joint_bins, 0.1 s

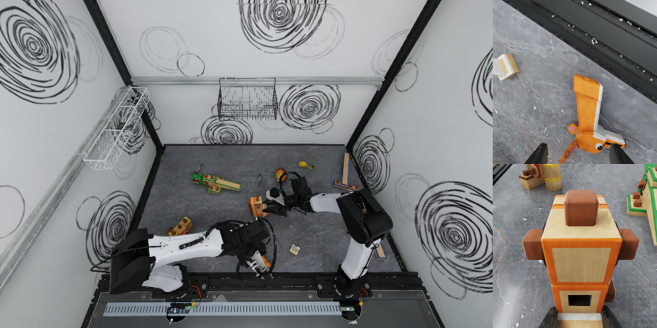R joints 22 107 49 9 -58 -44, 299 -25 69, -1 91 -40, 100 0 -1, 31. L joints -69 78 48 -36 7 81, 93 13 83, 4 -43 -90, -46 79 -40, 47. Camera -126 65 886, 64 -1 -77, 0 -100 1

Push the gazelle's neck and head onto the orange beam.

128 128 128 128 128 128 51 128 128 127 129 129 129 126
